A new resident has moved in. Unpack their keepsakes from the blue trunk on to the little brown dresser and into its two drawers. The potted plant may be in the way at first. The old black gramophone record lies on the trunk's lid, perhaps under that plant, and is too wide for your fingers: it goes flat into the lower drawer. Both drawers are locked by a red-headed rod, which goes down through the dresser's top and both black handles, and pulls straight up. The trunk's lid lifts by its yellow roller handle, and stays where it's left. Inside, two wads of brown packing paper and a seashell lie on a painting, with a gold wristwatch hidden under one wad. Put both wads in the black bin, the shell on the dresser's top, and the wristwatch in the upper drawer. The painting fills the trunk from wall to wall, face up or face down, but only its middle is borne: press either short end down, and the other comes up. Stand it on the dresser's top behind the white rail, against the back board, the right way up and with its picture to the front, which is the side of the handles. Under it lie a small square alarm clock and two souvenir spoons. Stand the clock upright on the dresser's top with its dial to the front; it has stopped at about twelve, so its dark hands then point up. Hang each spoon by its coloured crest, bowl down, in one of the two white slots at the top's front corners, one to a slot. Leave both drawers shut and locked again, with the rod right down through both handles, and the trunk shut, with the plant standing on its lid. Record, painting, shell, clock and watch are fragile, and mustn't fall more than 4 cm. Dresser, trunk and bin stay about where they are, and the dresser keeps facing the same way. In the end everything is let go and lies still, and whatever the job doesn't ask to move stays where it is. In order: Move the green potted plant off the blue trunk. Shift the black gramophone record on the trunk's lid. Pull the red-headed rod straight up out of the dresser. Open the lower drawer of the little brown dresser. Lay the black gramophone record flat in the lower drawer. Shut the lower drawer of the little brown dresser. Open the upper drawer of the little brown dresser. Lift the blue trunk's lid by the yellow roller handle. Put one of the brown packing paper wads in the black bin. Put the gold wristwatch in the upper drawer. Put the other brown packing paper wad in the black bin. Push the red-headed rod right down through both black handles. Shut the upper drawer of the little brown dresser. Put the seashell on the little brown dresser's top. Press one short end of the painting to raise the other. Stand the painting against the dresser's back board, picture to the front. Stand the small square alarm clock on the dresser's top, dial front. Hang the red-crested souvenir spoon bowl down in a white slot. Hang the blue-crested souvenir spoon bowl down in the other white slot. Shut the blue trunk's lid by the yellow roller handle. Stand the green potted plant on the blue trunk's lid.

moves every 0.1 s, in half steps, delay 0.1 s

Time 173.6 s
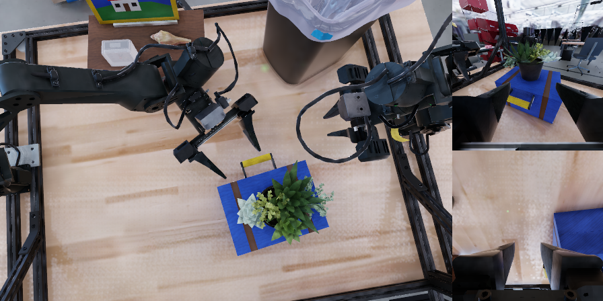C580 R556644288450586492515499401033 L511637268561520423422500438079

hold
hold
hold
hold
hold
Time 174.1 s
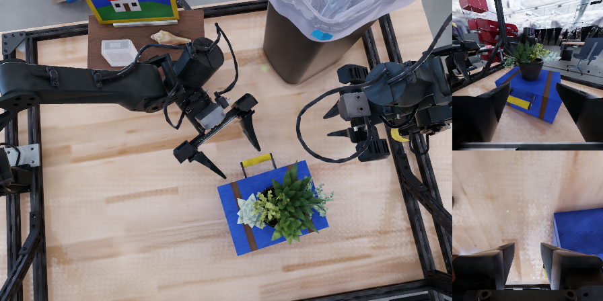C580 R556644288450586492515499401033 L511636268561520423422500438079

done
